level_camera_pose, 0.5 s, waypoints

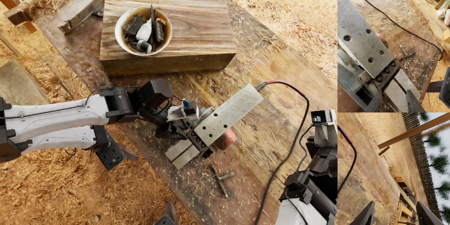R 475 468 85, 76 30 57, 46 -88 -15, 60. L 63 583 115, 75 57 -32, -14 -34 -93, 37. Camera 748, 2 95 30, 100 -2 0
R619617271576530557546412485060 L516646279575557468486466407037

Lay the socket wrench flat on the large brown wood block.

R618617271575531558548413485061 L527647268566561456458482411037
